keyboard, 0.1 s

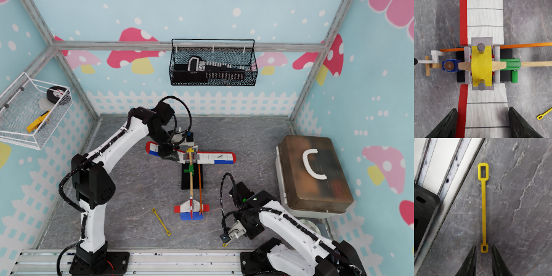R 149 836 223, -6 100 -4, -53 0 85, 19. L -119 714 490, 39 92 2, 7 -1 -100, 59. Camera 883, 1 78 63, 100 -1 0

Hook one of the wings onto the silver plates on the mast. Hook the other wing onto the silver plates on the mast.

R> x1 L> a1 f2 l2 x11
